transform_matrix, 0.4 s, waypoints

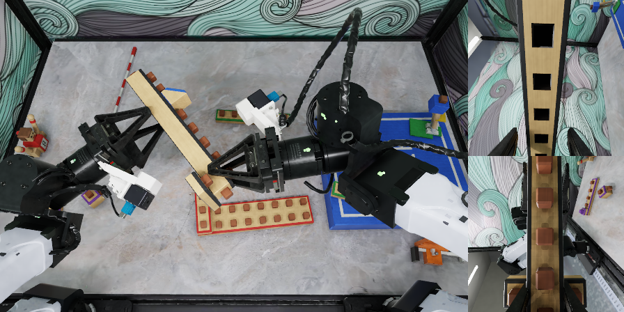R 190 30 288, -11 98 -17, 9 -16 -98, 31. L 280 143 276, 57 -80 18, 7 -17 -98, 51. Camera -3 7 717, 45 0 -89, 0 -100 0
right matrix: 0.990 0.095 -0.108 0.190 0.122 -0.159 0.980 0.030 0.076 -0.983 -0.169 0.288; gripper: 0.031
left matrix: -0.816 0.075 0.574 0.280 -0.577 -0.169 -0.799 0.143 0.037 -0.983 0.181 0.276; gripper: 0.051

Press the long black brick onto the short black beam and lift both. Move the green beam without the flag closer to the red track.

right matrix: 0.990 0.095 -0.108 0.190 0.122 -0.159 0.980 0.030 0.076 -0.983 -0.169 0.287; gripper: 0.018
left matrix: -0.798 0.098 0.595 0.296 -0.603 -0.156 -0.783 0.136 0.016 -0.983 0.183 0.284; gripper: 0.052
